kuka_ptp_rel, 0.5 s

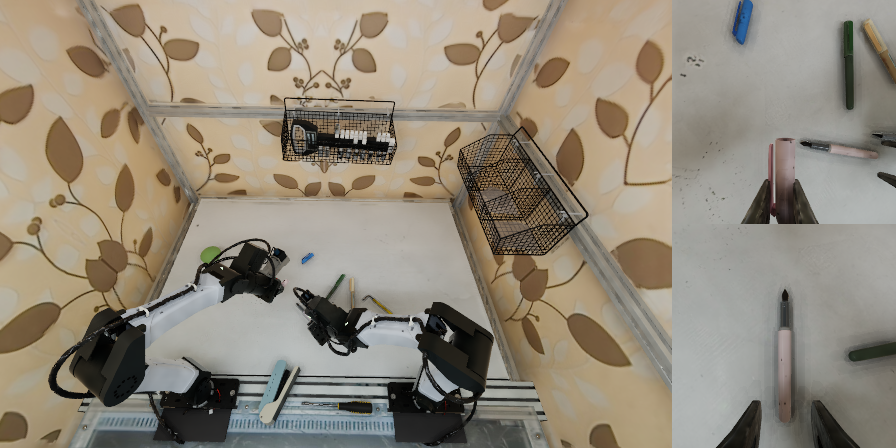R joints 62 90 41 -8 9 13, 192 -2 42, 39 41 -83, 72 -69 0, 37. L joints -28 79 49 -31 12 -1, 273 121 99, 31 -40 -86, -54 -82 19, 17. Camera -122 -59 902, 63 0 -77, 2 -100 1

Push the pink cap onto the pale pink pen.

R: PTP_REL {A1 -0.57, A2 6.65, A3 -0.22, A4 8.32, A5 -0.36, A6 -0.47}
R: GRIP(36.4)
L: PTP_REL {A1 -0.06, A2 -0.11, A3 -0.07, A4 0.01, A5 -0.01, A6 -0.22}
L: GRIP(0.0)
